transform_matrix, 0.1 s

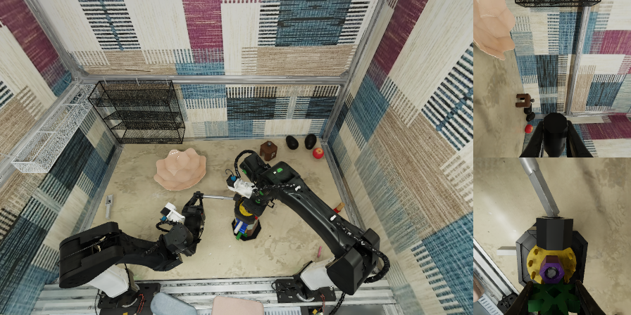R 226 -128 204, 17 21 -96, 83 -55 3, 42. L 277 65 188, 99 -12 5, -5 -2 100, 20. Camera -132 -73 893, 64 -1 -77, -3 -100 -1
right matrix: 0.524 0.834 0.174 0.226 0.807 -0.552 0.210 -0.128 0.271 0.030 -0.962 0.204; gripper: 0.042
left matrix: 0.117 -0.052 0.992 0.277 0.993 -0.018 -0.118 0.065 0.024 0.998 0.049 0.188; gripper: 0.020

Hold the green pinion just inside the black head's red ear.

right matrix: 0.531 0.832 0.160 0.223 0.808 -0.554 0.200 -0.131 0.255 0.023 -0.967 0.203; gripper: 0.031
left matrix: 0.111 -0.049 0.993 0.276 0.993 -0.023 -0.112 0.065 0.029 0.999 0.047 0.188; gripper: 0.007
